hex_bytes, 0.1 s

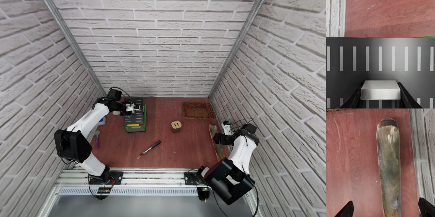R 415 668 268, 2 91 42, 100 0 -6, 95. L -231 624 477, 43 81 41, 7 42 -90, 50. Camera 810, 1 78 62, 100 -1 0

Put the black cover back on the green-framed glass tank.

800800800800800800012800800800800800800E76
